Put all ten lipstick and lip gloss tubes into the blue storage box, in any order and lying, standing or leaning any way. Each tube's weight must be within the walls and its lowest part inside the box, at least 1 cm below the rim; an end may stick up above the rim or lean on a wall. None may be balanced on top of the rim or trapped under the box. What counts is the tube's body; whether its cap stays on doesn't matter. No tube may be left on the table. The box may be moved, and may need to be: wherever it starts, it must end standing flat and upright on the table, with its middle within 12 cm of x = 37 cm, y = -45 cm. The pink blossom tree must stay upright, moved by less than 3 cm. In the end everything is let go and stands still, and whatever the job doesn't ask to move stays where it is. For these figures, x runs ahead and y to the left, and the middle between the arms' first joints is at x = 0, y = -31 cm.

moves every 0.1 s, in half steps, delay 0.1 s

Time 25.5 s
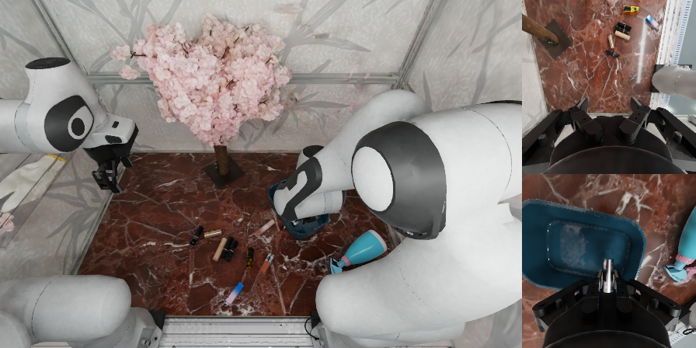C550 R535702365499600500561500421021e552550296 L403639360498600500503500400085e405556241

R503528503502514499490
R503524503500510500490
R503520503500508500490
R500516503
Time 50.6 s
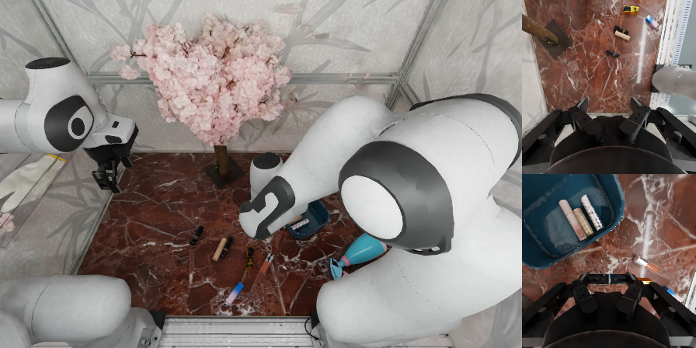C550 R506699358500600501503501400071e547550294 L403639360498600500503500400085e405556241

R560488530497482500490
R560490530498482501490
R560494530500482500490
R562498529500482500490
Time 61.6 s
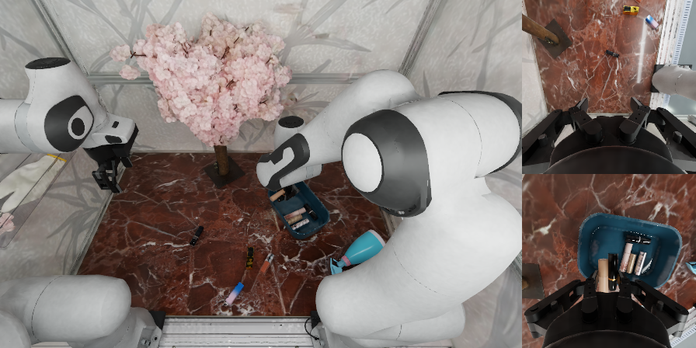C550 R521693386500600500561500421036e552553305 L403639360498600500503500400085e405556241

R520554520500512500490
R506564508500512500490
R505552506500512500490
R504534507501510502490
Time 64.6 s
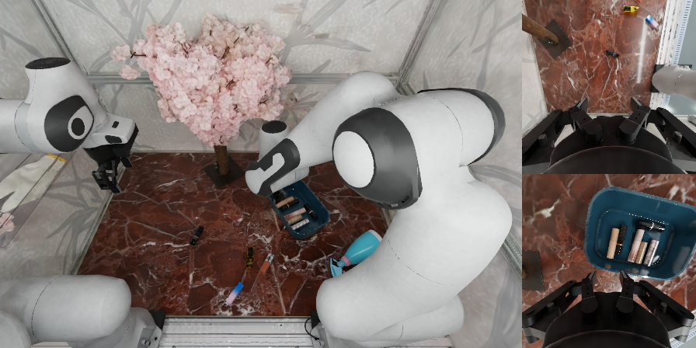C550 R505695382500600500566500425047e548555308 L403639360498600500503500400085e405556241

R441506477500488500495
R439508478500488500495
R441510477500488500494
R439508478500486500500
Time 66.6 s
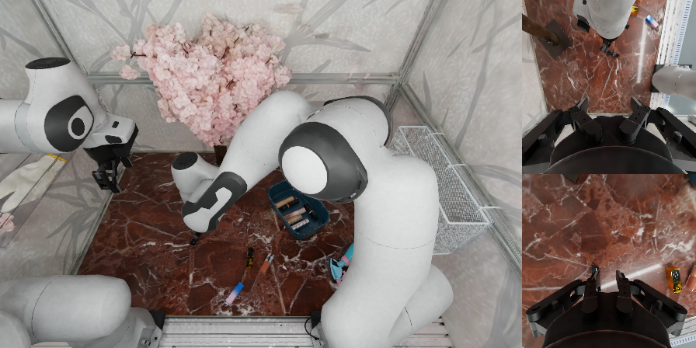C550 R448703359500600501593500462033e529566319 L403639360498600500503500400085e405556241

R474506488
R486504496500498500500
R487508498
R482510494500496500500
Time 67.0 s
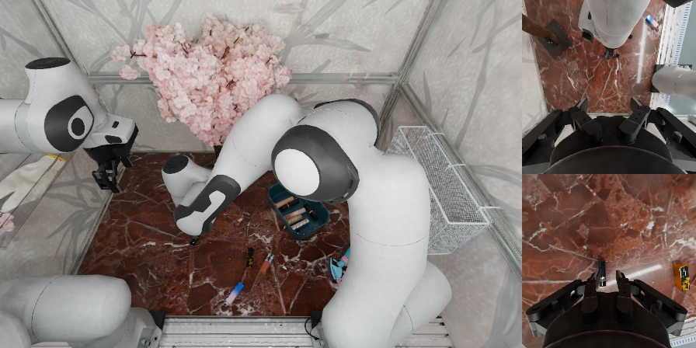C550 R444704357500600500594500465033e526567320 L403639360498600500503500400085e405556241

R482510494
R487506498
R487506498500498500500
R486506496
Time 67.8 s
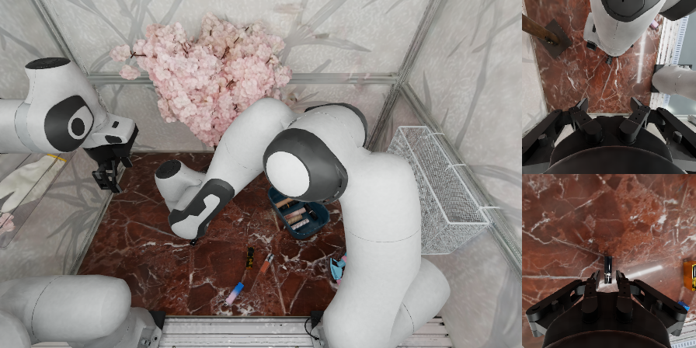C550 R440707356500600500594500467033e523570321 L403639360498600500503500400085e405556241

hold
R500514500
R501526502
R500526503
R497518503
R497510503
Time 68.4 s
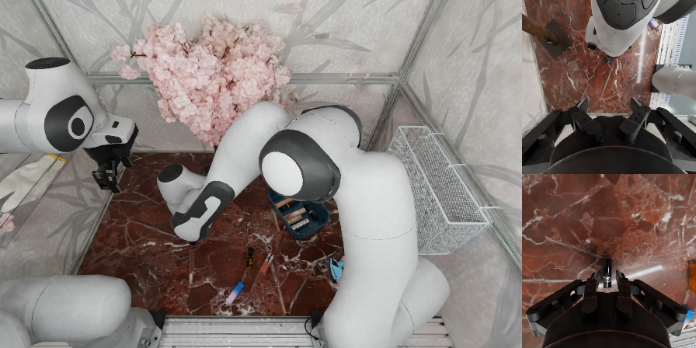C550 R440711356500600500594500467033e522572323 L403639360498600500503500400085e405556241

R497514500
R500518500
R498516501
R497512500
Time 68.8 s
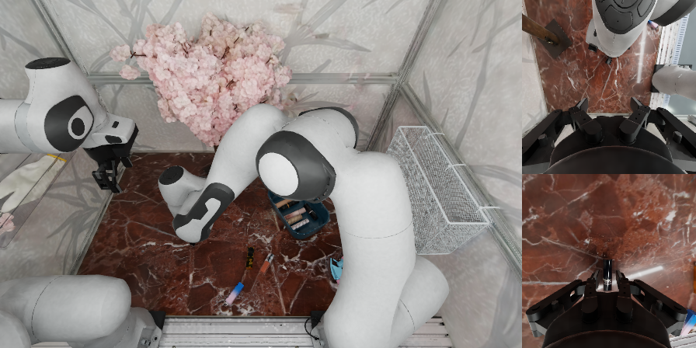C550 R440714356501600500594499467033e521574324 L403639360498600500503500400085e405556241

R497508500500498500467
R498504501498498501467
R498502501498500501470
R498500501498500501480
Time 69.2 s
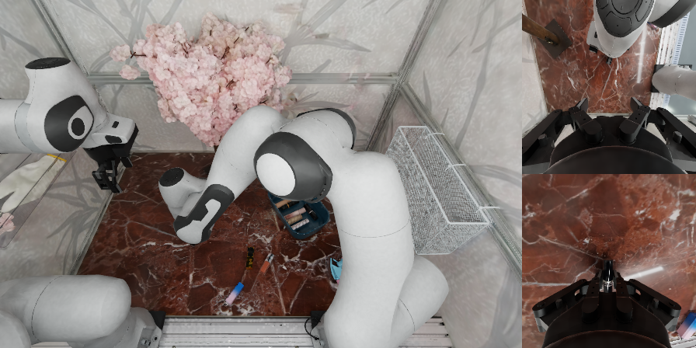C550 R440715356501600500595499468019e520574324 L403639360498600500503500400085e405556241

R499500498500500500481
R499500498500500500481
R499500498500500500481
R506464500500502500490
R510426502500506500490
R536424509500510500490
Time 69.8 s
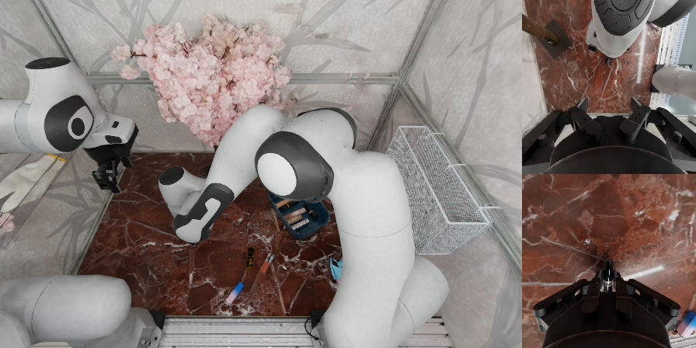C550 R440709357500600500594500466019e522572323 L403639360498600500503500400085e405556241

R556454510500512500490
R569494513498512501490
R564494516500512503490
R561482516500512500490
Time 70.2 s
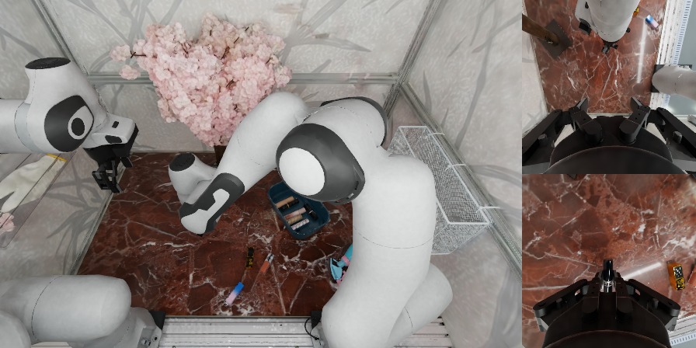C550 R452703360500600500590500457019e530564318 L403639360498600500503500400085e405556241

R563482515500512500490
R563488515498512501490
R564488516500512503490
R564486516501512502490
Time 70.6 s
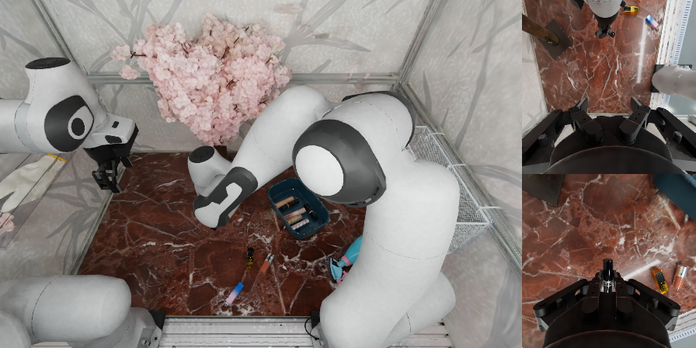C550 R463700363500600500586500450019e535560314 L403639360498600500503500400085e405556241

R563486515500512500490
R563486515500512500490
R564488516500512500490
R564486516501512502490
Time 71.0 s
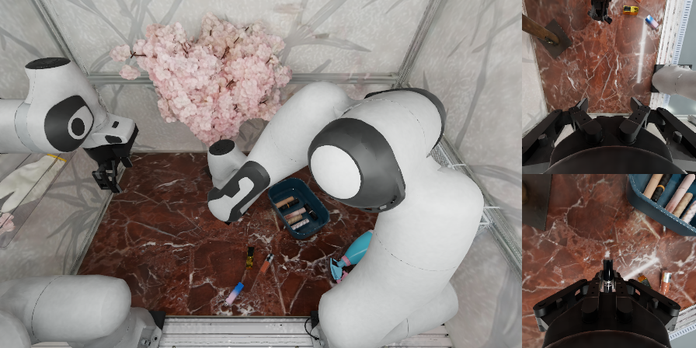C550 R476698367501600500581499442019e540557310 L403639360498600500503500400085e405556241

R563488515501512502490
R564488516501512502490
R564488516500512500490
R563486515500514500490
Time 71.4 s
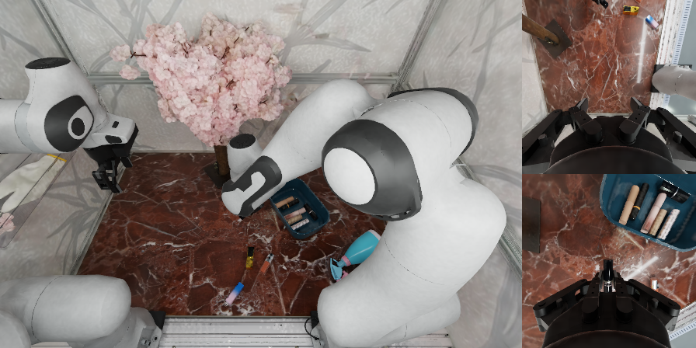C550 R489695371500600500575500434019e544554305 L403639360498600500503500400085e405556241

R563488515500514500490
R565490515500512500490
R565494518500512500490
R565496518500512500490
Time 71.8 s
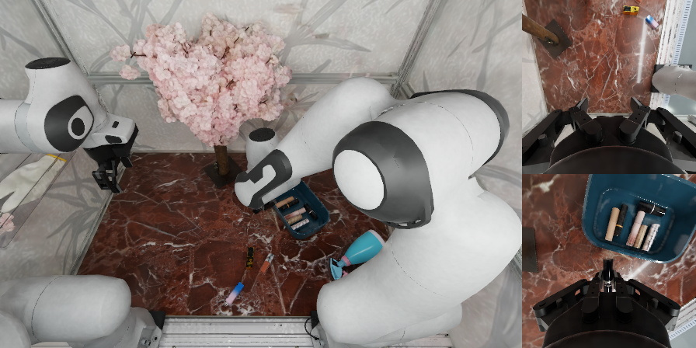C550 R504693375500600500568500426019e547552301 L403639360498600500503500400085e405556241

R564498516500512500490
R564498516501512502490
R564498516501512502490
R561508516500512500490
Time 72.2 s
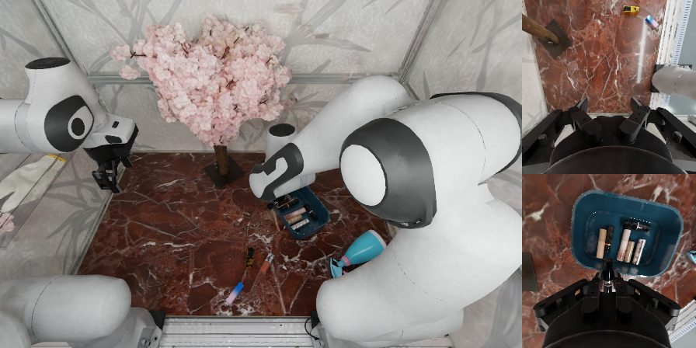C550 R517693379500600500560500420019e550552301 L403639360498600500503500400085e405556241

R558516516500512500490
R540534513500512500490
R525544508501510502490
R511544504500508500490
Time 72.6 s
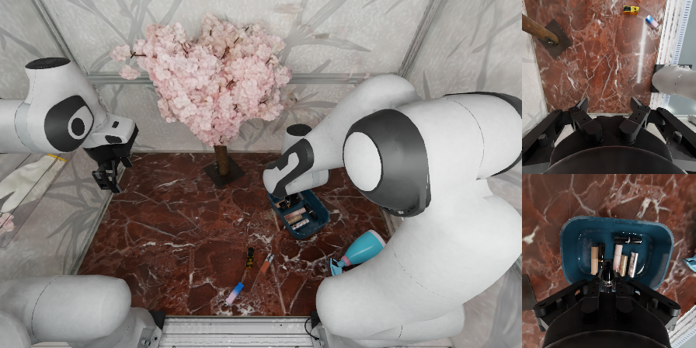C550 R525697381500600500554500416019e552553304 L403639360498600500503500400085e405556241

R505520503
R505512503
R501514502
R503522500502502499490
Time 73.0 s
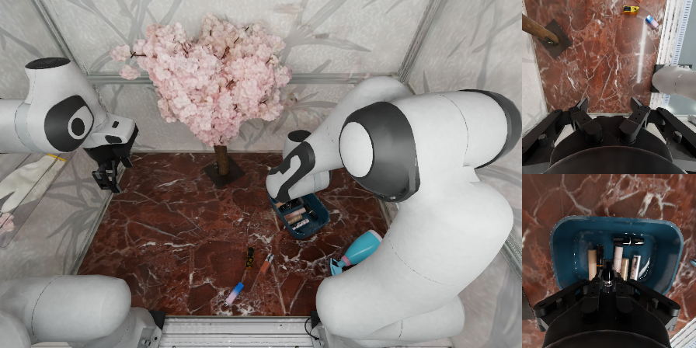C550 R526703381500600499552500414019e552555309 L403639360498600500503500400085e405556241

R501520502
R501514502503502500490
R501514502500502500490
R503516500
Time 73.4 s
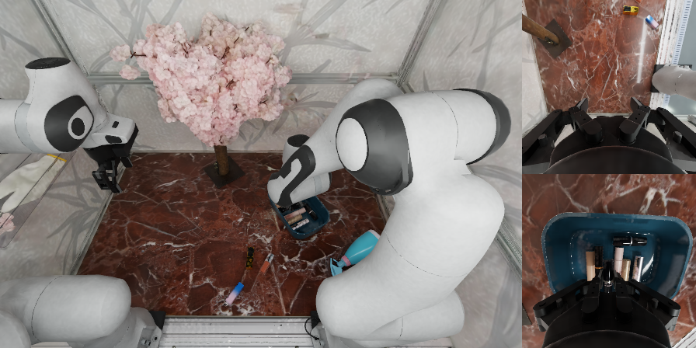C550 R527707381500600500550500414019e552556313 L403639360498600500503500400085e405556241

R501512502500502500490
R500506503503502500514
R501502502500502500508
R502502499500500500508
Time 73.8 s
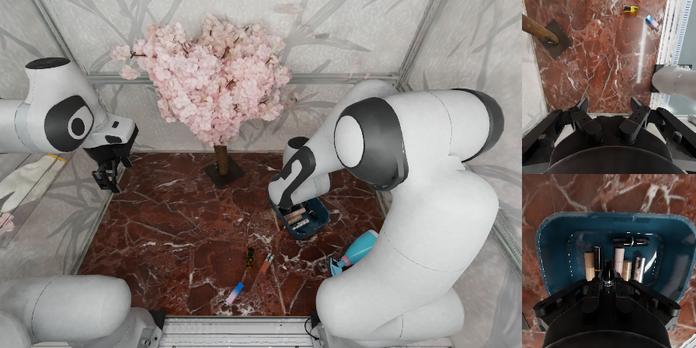C550 R527708382500600500549500413026e552557315 L403639360498600500503500400085e405556241

hold
hold
hold
R495466494500492500500
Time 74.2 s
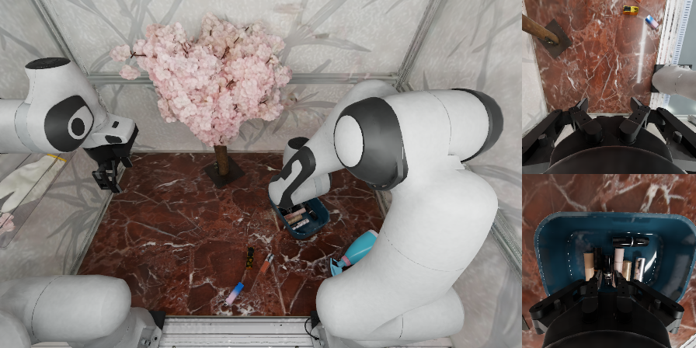C550 R527709381500600500549500413027e552556312 L403639360498600500503500400085e405556241

R490432488500482500500
R478426468500476500500
R471448454500472500500
R463486445498472501500
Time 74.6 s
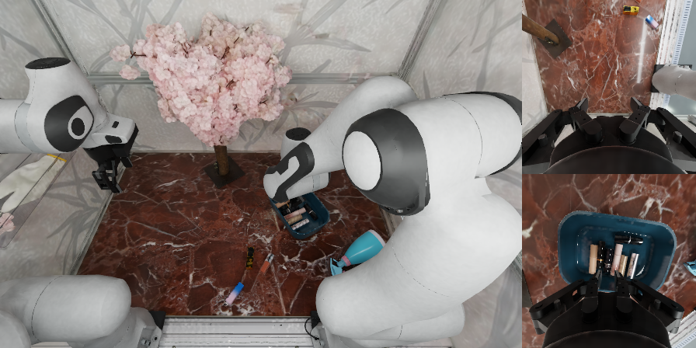C550 R524697378500600501561500421027e551552303 L403639360498600500503500400085e405556241

R461492449500472500500
R459494448500472500500
R459498446500472500500
R462504446500472500505
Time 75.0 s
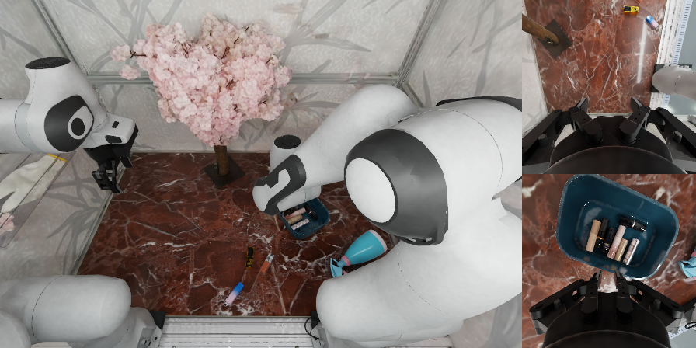C550 R515696367500600500577500436027e549550295 L403639360498600500503500400085e405556241

R461508449500472500505
R461512449500472500505
R460514450501472502500
R461516449501472502500
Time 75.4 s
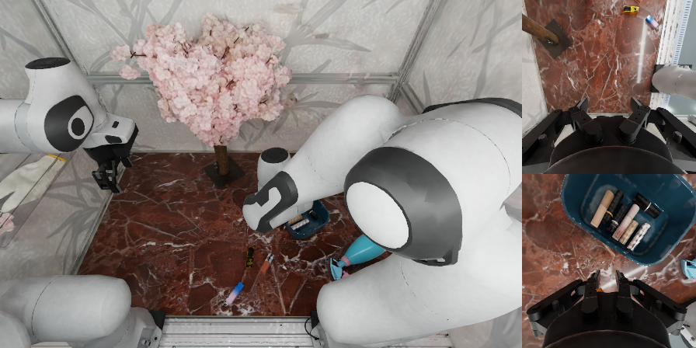C550 R506698356500600500590500456033e547550291 L403639360498600500503500400085e405556241

R461516449500472500500
R461516449500472500500
R458516451500472500500
R478512471500484500500
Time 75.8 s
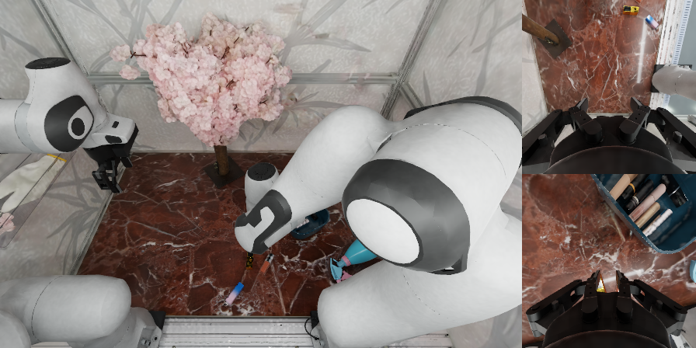C550 R499700346500600500596500473033e545550290 L403639360498600500503500400085e405556241

R481510474500486500500
R482510476500484500500
R474512467500482500500
R485506479501490502500
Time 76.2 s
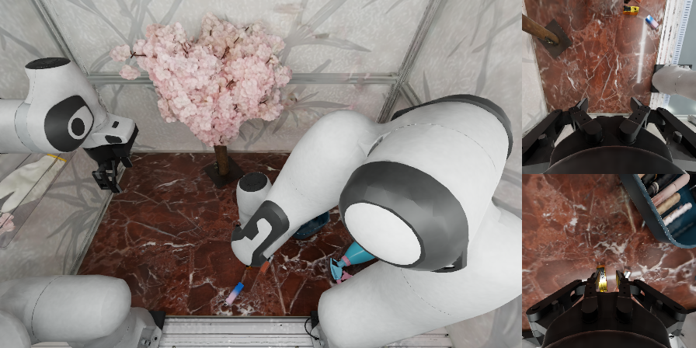C550 R493703339500600500599500487033e543550291 L403639360498600500503500400085e405556241

R491508489501494502500
R492510488500494500500
R490512485500494500500
R490510488500496500500
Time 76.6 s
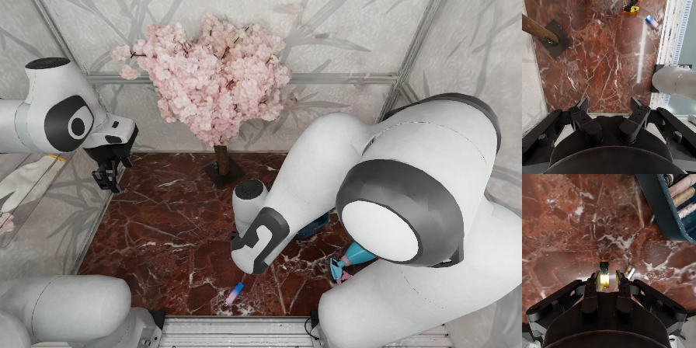C550 R492704337500600500600500491033e542551292 L403639360498600500503500400085e405556241

R491508489500496500500
R491510489500496500500
R489508491500496500500
R494506492
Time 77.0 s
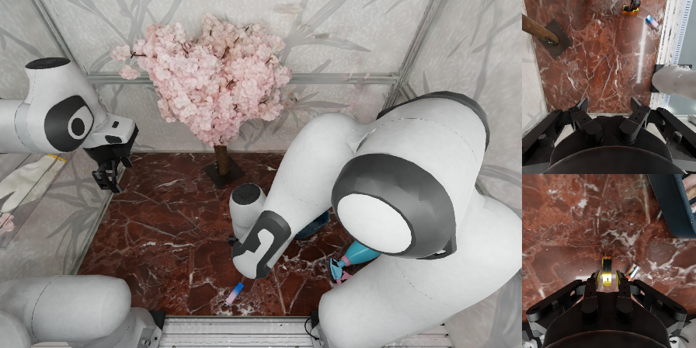C550 R490706335500600500600500495033e542551295 L403639360498600500503500400085e405556241

R496504495
R498500501
hold
hold
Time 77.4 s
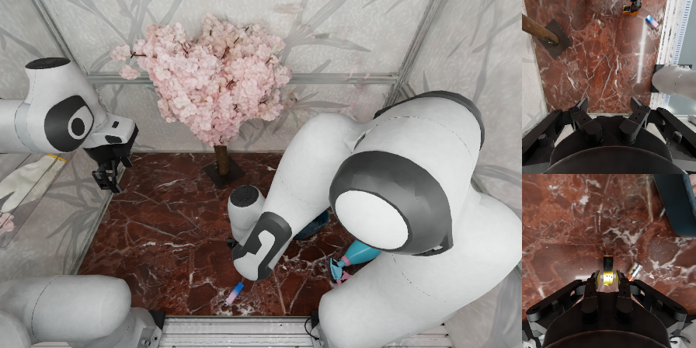C550 R490706334500600500600500495033e541552296 L403639360498600500503500400085e405556241

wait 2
R500514497
R500524497
R499526498
R500518503
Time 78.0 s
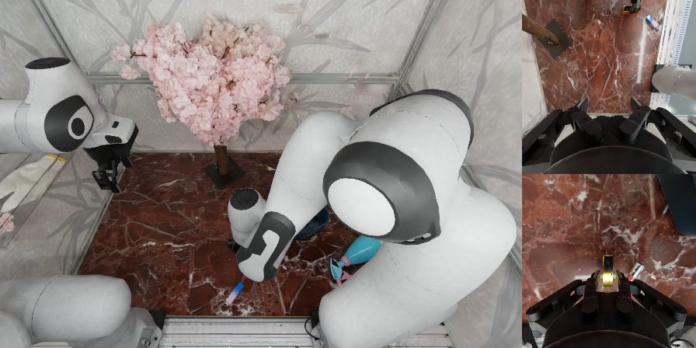C550 R490710333500600499600500495033e540553300 L403639360498600500503500400085e405556241

R497512503
R499514498
R498516501
R500514503
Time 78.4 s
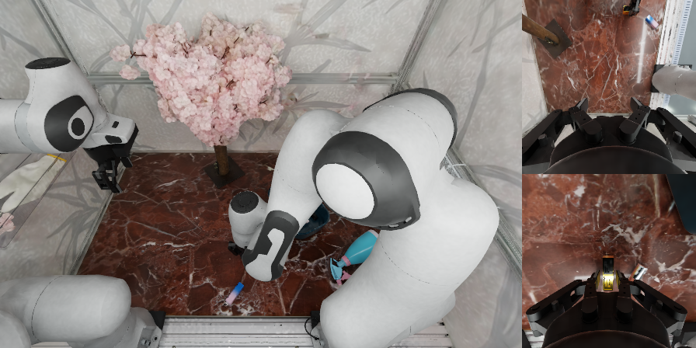C550 R490713334500600500600500495033e539555304 L403639360498600500503500400085e405556241

R498512501
R499508498500498500467
R498504501500498500467
R498500501500500500470
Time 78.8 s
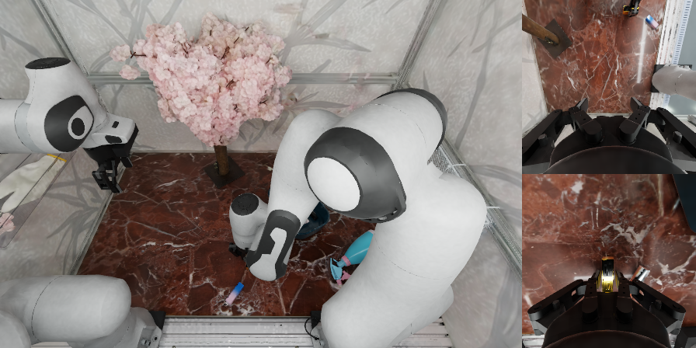C550 R490715334500600500600500496026e538556307 L403639360498600500503500400085e405556241

R498500501500500500479
R500500500500500500479
R500500500500500500479
R501462504500504500490
R505424509500510500490
R522422529502518499490
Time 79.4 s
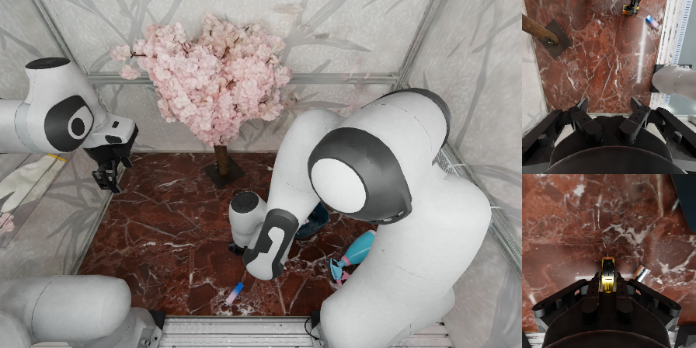C550 R489711335499600500600501493021e539555304 L403639360498600500503500400085e405556241

R532448538502522499490
R534478550498524501490
R537484558498524501490
R534478555499524498490
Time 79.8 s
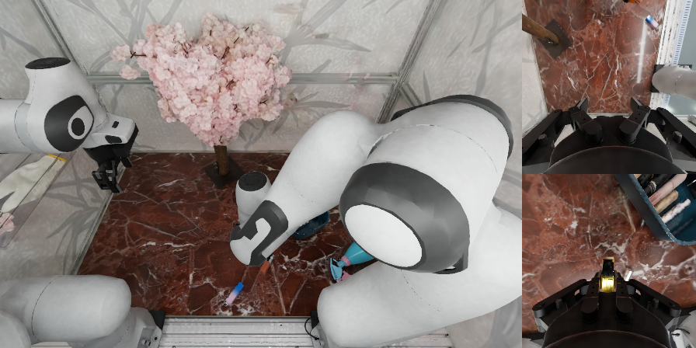C550 R495701343500600500597501477021e544550290 L403639360498600500503500400085e405556241

R531476552499524498490
R533478554500524500490
R534480555500524500490
R535482554500524500490
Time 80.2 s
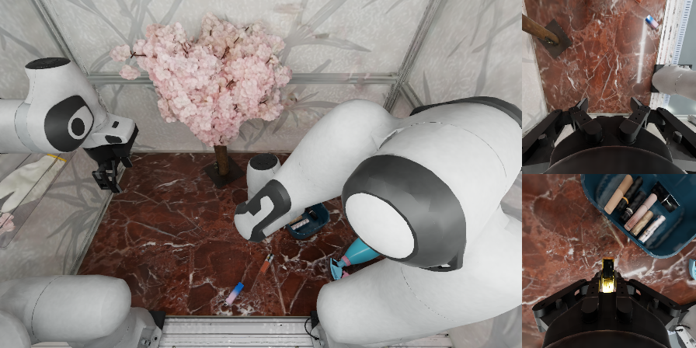C550 R503697356499600500591501458021e546550291 L403639360498600500503500400085e405556241

R533480554499524498490
R535486557500524500490
R535494557499524498490
R534500558500524500490
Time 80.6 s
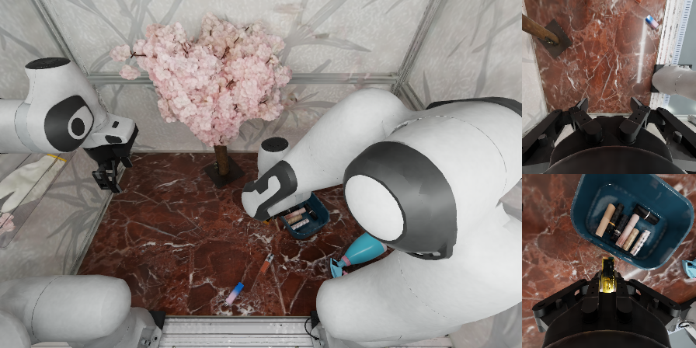C550 R510694368499600500581501442021e548550294 L403639360498600500503500400085e405556241

R534500558499524498490
R534498558502524499490
R535500557500524497490
R534506555500524500490
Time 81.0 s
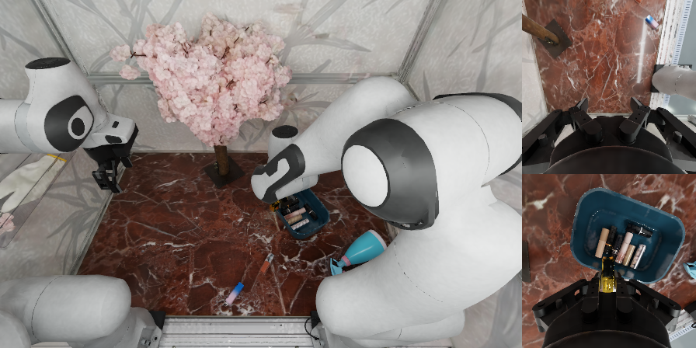C550 R516694378500600500571500430021e550552301 L403639360498600500503500400085e405556241

R534512555500524500490
R525528542500522500490
R514538525500520500490
R503540513500516500490
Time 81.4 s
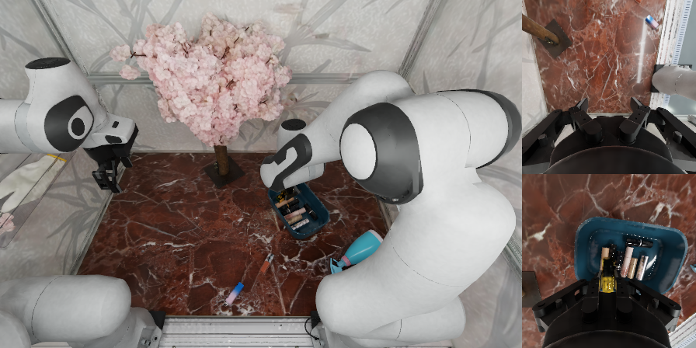C550 R522698387500600500558500418021e552555309 L403639360498600500503500400085e405556241

R503530510502510499490
R502522506502506499490
R498520501
R500516500500504500490
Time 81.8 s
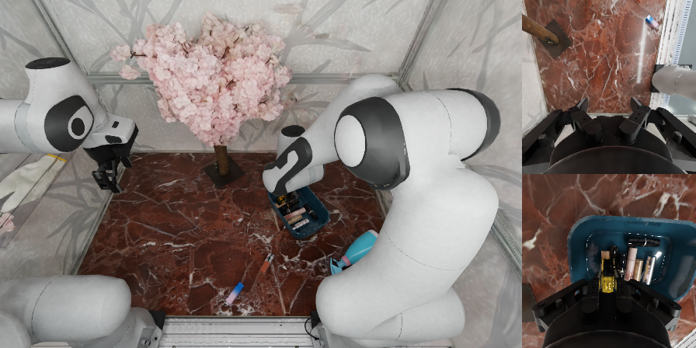C550 R522704389500600500552500415021e553558316 L403639360498600500503500400085e405556241

R500514503
R500512503500504500490
R500514503
R501512502502502499490
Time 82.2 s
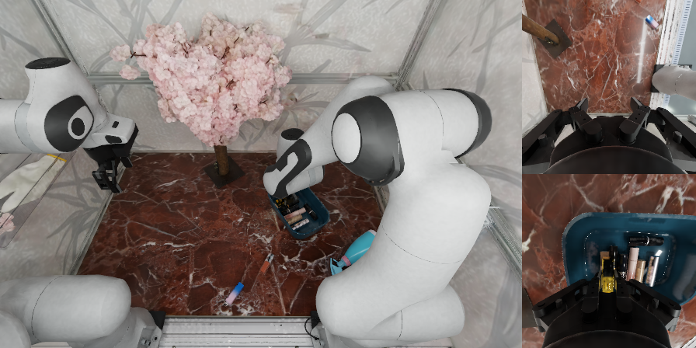C550 R522707389500600499550499413021e552559318 L403639360498600500503500400085e405556241

R500506503503502500514
R498502501501502502508
R500500500500500500508
hold
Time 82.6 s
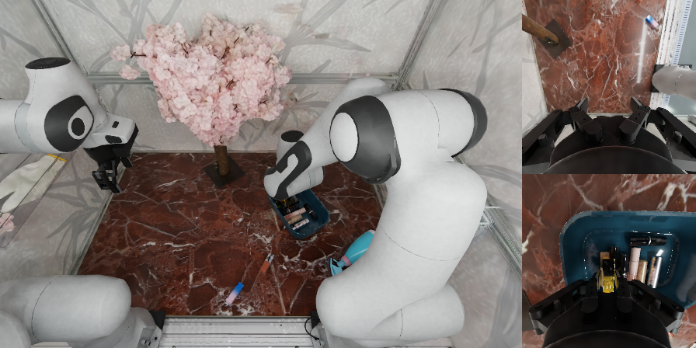C550 R522709389500600500549500413029e552560319 L403639360498600500503500400085e405556241

hold
hold
hold
R498466491500496500500
R494432481500492500500
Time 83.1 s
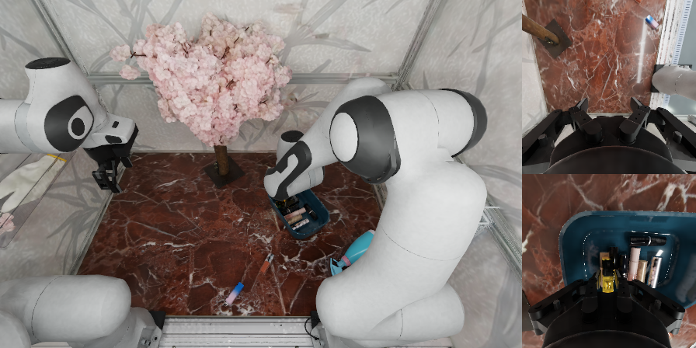C550 R522708389500600500549500413029e552559318 L403639360498600500503500400085e405556241

R488428458500486500500
R483452441500484500500
R481486432498484501500
R484490435498486501500
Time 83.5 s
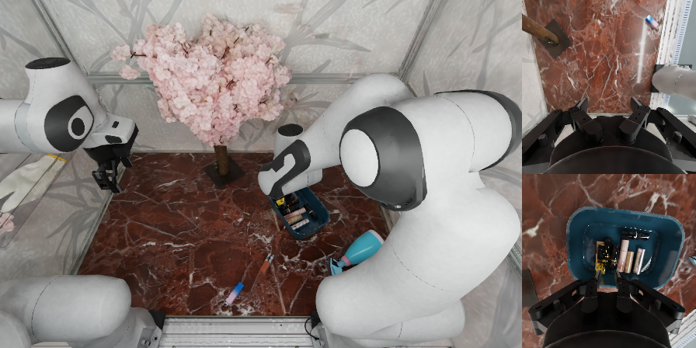C550 R520697381501600500558500418029e551553305 L403639360498600500503500400085e405556241

R481490435500486500500
R478496432500484500500
R478502432500484500500
R483504433498484501500
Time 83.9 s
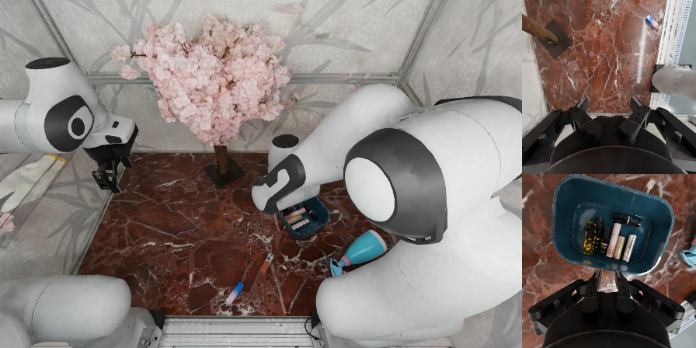C550 R515696365501600499568499426029e549550294 L403639360498600500503500400085e405556241

R482508436500484500505
R481512435501486502505
R481516435501486502500
R484518435500484500500
